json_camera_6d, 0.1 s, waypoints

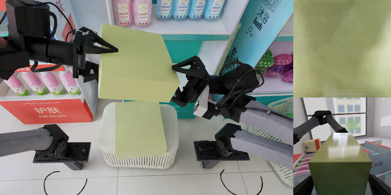R 63 -42 476, -94 -3 -34, 28 -65 -71, 92. L -95 -95 463, 94 11 31, 31 -63 -71, 69. Camera 724, 2 -59 -81
{"right": {"position": [0.063, -0.042, 0.476], "rotation": [0.201, 0.763, -0.614, 0.276, -0.646, -0.712], "gripper": 0.092}, "left": {"position": [-0.095, -0.095, 0.463], "rotation": [-0.115, -0.770, 0.628, 0.307, -0.629, -0.715], "gripper": 0.069}}

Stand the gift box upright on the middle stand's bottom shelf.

{"right": {"position": [0.037, -0.058, 0.479], "rotation": [0.125, 0.769, -0.627, 0.278, -0.634, -0.722], "gripper": 0.092}, "left": {"position": [-0.092, -0.101, 0.459], "rotation": [-0.119, -0.786, 0.607, 0.281, -0.612, -0.739], "gripper": 0.030}}
